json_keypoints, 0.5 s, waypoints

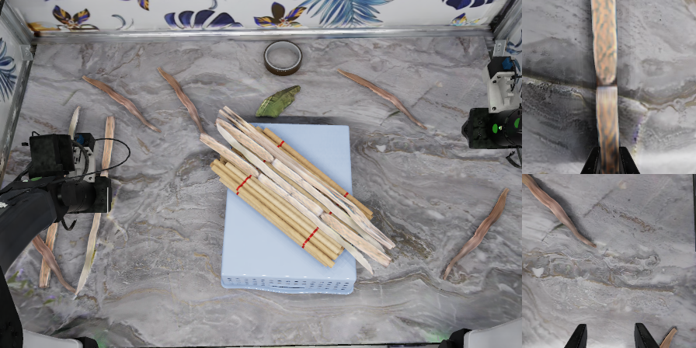R 400 -383 154, 47 0 -88, 0 -100 0, 37. L 336 340 27, 39 -1 -92, -2 -100 0, 15. Camera 11 12 838, 41 0 -91, -1 -100 -1
{"right": {"points": [342.8, -382.7, 259.8, 399.7, -354.5, 154.1, 399.6, -411.2, 154.2]}, "left": {"points": [289.9, 341.6, 137.4, 336.1, 322.8, 26.9, 336.6, 357.8, 26.7]}}

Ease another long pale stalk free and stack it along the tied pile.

{"right": {"points": [342.9, -382.7, 259.8, 399.8, -354.5, 154.1, 399.6, -411.1, 154.1]}, "left": {"points": [289.7, 340.7, 151.2, 337.2, 330.5, 41.0, 337.6, 350.5, 41.1]}}
